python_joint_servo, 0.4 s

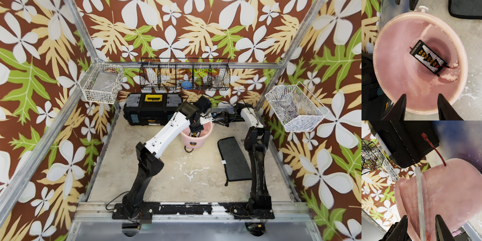R joints -3 154 141 -84 -81 22, 507 -160 140, 3 98 -17, -50 -14 -86, 32. L joints -45 126 142 -81 -10 32, 376 -18 246, 42 -16 -89, -89 -29 -37, 41. Camera -117 66 894, 63 0 -78, 0 -100 0
right.servo_j([-0.056, 2.694, 2.467, -1.465, -1.405, 0.384])
right.gripper.move(0.032)
left.servo_j([-0.792, 2.192, 2.476, -1.414, -0.174, 0.567])
left.gripper.move(0.041)

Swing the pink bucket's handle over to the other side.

left.servo_j([-0.823, 2.151, 2.364, -1.478, -0.147, 0.838])
left.gripper.move(0.040)
